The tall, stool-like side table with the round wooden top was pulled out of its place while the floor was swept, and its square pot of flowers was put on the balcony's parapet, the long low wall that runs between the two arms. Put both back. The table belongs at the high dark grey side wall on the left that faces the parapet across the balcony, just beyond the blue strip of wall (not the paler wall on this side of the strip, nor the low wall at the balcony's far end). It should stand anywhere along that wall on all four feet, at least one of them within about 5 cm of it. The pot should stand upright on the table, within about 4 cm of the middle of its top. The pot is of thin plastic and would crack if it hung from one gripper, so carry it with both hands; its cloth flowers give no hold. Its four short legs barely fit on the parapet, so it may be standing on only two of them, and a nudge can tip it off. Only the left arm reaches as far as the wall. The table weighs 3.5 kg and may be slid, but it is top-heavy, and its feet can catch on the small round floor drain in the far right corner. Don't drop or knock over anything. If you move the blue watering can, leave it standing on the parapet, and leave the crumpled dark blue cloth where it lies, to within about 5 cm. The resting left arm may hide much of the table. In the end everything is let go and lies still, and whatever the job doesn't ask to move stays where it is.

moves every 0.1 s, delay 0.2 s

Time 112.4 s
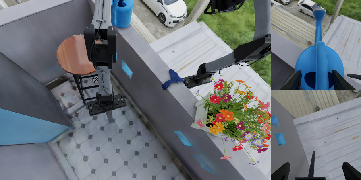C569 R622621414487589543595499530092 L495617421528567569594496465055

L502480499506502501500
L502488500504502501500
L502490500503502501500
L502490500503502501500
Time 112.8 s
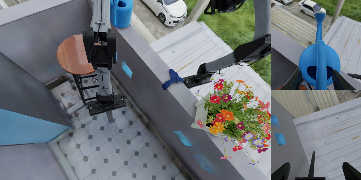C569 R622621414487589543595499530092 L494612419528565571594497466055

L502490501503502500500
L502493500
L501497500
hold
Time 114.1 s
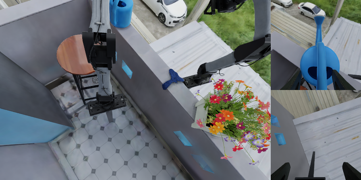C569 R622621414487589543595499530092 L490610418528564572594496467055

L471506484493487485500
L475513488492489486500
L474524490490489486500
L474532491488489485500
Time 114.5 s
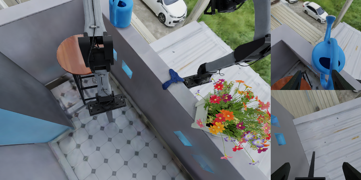C569 R622621414487589543595499530092 L478607414525562574597485481055

L474533491488489486500
L474534491488489485505
L474538491488489485505
L474541492487489485500
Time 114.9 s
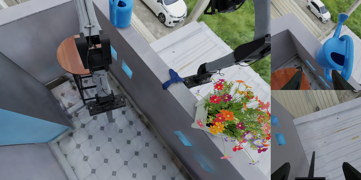C569 R622621414487589543595499530092 L467613411524566572596471495059

L474543492487489484500
L474545492487489484500
L476548493486489483500
L475550491486488483500
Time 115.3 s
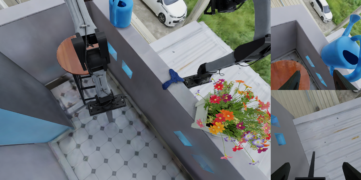C569 R622621414487589543595499530092 L458619408523568570592462507060

L475551489486488482500
L477547490487489483500
L477547489487488483500
L477548487487487482500
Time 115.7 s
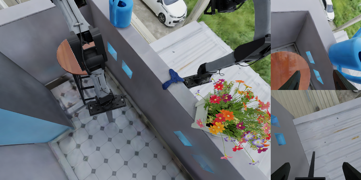C569 R622621414487589543595499530092 L447628404523571567584451524060

L479546487488488482500
L477547485488487482500
L478547484489487482500
L479545484489488482500
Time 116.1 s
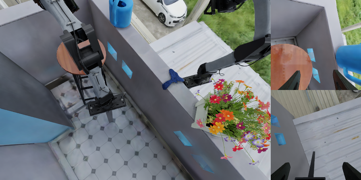C569 R622621414487589543595499530092 L437636399523573564574444538060

L478546484490488482500
L477546483490487482500
L478546482490487482500
L477546481491487482505
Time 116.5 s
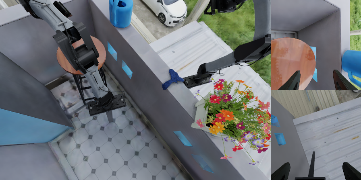C569 R622621414487589543595499530092 L429644395523574563562439549060

L478547480491487482505
L478547479491486482500
L488539485492490485500
L489539485493490485500
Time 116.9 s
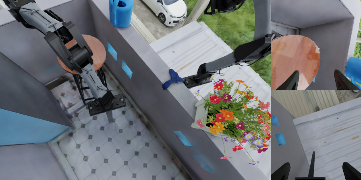C569 R622621414487589543595499530092 L417653388523575562545435561064

L487541483494490485500
L482547478493487483500
L488542483493490485500
L490542484494490485500
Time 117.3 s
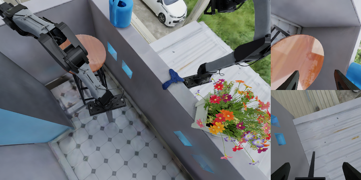C569 R622621414487589543595499530092 L411658384523575563534434567064

L490542483494489484500
L487547479494487483500
L487553476493485481500
L490554476493485480500
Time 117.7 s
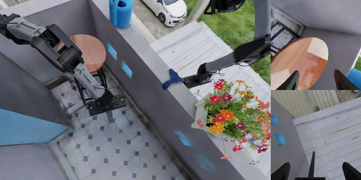C569 R622621414487589543595499530092 L404666378523575563521434572064

L495551479494487480500
L498552481494486479500
L500554481494486478500
L504550484494487480500
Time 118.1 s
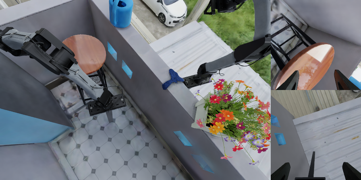C569 R622621414487589543595499530092 L398677371523574563502435576064

L508552484494487479500
L511554484493486477500
L513549487494488479500
L517552485493487477500
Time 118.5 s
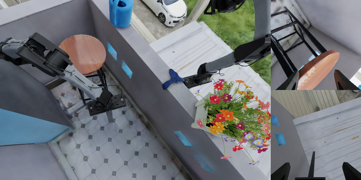C569 R622621414487589543595499530092 L395688367525573563483439578064

L520553485493487476500
L520547487494489478500
L525550486494488477500
L527550486494488476500
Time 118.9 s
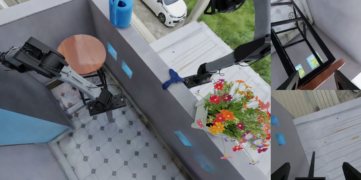C569 R622621414487589543595499530092 L396699363530572562465447578064

L528545487494489477500
L532547485494489476500
L534547485494488476500
L532542487494489478500
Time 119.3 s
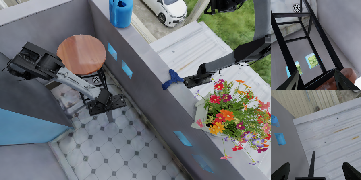C569 R622621414487589543595499530092 L400709359535570563451456575064

L537543486494489475500
L539543487495488474500
L535538489495489477500
L536538490495489476500
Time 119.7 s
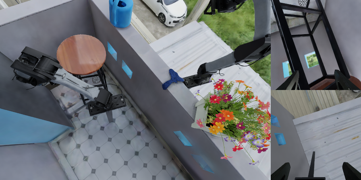C569 R622621414487589543595499530092 L406721355540565564436470570064

L533535493496489477500
L533534494497489478500
L531527494497492481500
L528523496497493482500
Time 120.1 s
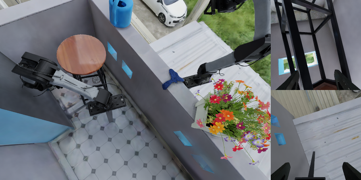C569 R622621414487589543595499530092 L410728354542561567427479565064

L524522498498493484500
L523523499498493484500
L521521499498494485500
L519519499498494487500
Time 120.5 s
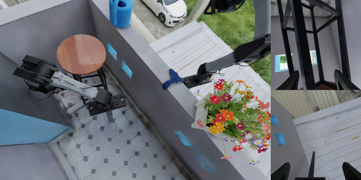C569 R622621414487589543595499530092 L414733353545557569422487562064

L516518499498494488500
L516517499498495488500
L518518498498495488500
L516515498498496490500
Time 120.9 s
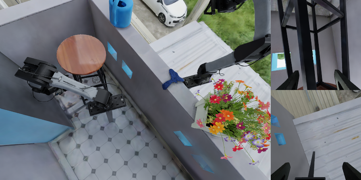C569 R622621414487589543595499530092 L415736354546555570419492558064

L515512498498496491500
L515511498498497491500
L515510497498498492500
L516511497498498492500
